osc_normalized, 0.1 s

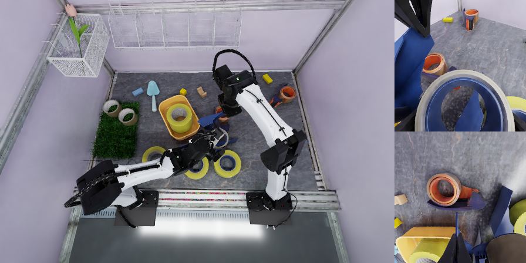R 372 -110 179, 16 -2 -99, -92 -37 -14, 3. L 250 -64 136, 61 -62 -49, -74 -67 -7, 91. Camera 0 0 851, 38 3 -93, 2 -100 -3

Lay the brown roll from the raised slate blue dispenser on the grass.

[0.000, 0.000, 0.000, 0.000, 0.000, 0.000, 1.00, 0.001, 0.004, -0.001, 0.000, 0.000, 0.000, -0.99]
